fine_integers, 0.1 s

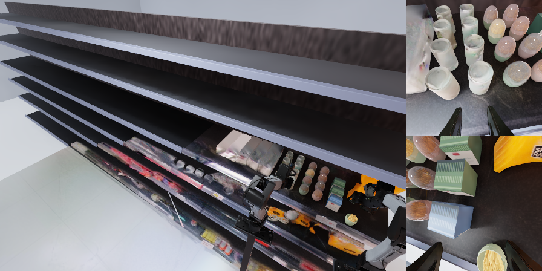R 352 -210 116, 46 31 -83, 4 -94 -33, 75. L 337 164 126, 79 -20 -58, -24 -97 0, 31. Camera -677 205 1094, 71 39 -59, 48 -88 0
35183,-20971,11626,-27183,574,-6787,7456,33677,16425,12582,26802,-3289,13771,3138

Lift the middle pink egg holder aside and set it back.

36463,-17568,11627,-27935,695,-7322,7432,33809,15936,11733,26806,-3103,13743,3011
